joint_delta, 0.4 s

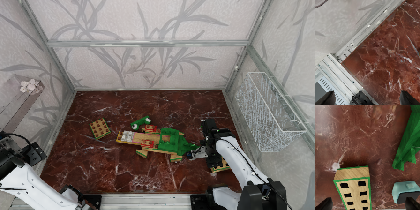R joints 7 67 45 -63 9 -91, 188 -309 103, 11 -15 -98, 99 14 9, 85. L joints 59 44 73 -84 8 12, 101 423 291, 41 40 -82, 70 -72 0, 78. Camera -130 -57 876, 64 0 -77, 0 -100 -1

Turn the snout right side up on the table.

R476496455509547454500 L500500500500500500501
